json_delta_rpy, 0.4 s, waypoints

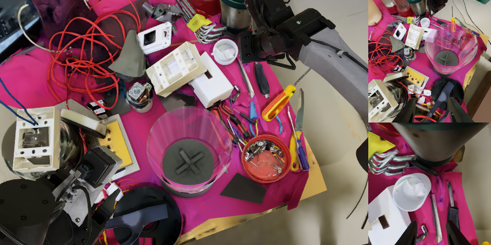R 537 -203 98, 40 8 -91, -8 -99 -12, 40. L 239 151 348, 49 -49 -72, -77 -63 -10, 44. Camera 142 48 863, 31 -7 -95, -21 -98 0

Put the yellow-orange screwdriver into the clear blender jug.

{"right": {"position": {"x": -32.3, "y": -37.8, "z": -7.0}, "rotation": {"roll": -1.4, "pitch": 10.1, "yaw": -16.7}}, "left": {"position": {"x": -36.9, "y": 87.8, "z": -18.2}, "rotation": {"roll": 3.8, "pitch": 9.9, "yaw": 5.4}, "grip": 0.49}}
